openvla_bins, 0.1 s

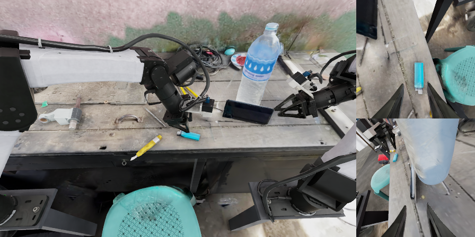R 368 -27 575, -85 30 44, 26 -50 83, 36. L 33 20 535, 45 64 62, -27 76 -59, 42. Camera 483, 1 -64 -77

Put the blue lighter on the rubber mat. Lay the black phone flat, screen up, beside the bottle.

125 129 129 128 128 129 100 129 130 130 128 128 128 113
